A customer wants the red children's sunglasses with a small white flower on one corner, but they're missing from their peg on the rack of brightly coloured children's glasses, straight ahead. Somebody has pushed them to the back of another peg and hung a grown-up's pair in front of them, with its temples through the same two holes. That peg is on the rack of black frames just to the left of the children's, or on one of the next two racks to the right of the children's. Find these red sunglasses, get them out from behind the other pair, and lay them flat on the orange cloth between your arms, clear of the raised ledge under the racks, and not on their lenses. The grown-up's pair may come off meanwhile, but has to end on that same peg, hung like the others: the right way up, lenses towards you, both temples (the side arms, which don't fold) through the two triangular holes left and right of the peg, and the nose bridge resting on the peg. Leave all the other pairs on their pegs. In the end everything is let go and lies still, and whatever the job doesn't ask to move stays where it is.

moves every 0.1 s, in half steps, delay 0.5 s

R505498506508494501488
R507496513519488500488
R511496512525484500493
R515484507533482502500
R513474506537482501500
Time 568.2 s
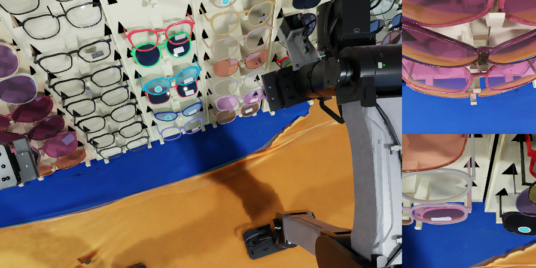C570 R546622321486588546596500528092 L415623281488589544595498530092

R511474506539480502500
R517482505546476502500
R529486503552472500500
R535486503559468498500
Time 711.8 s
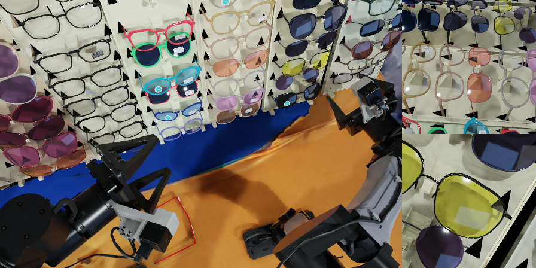C570 R584637327462519591581460542078 L487604278572516567515591462080

hold
hold
hold
hold
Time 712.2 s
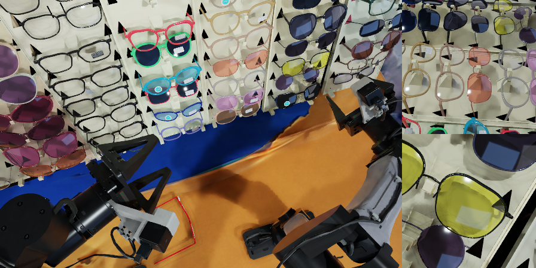C570 R584637327462519591581460542078 L487604278572516567515591462080

hold
hold
hold
hold
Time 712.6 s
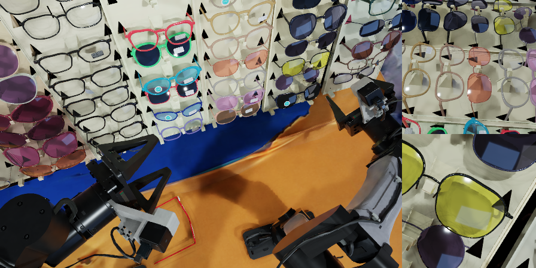C570 R584637327462519591581460542078 L487604278572516567515591462080

done
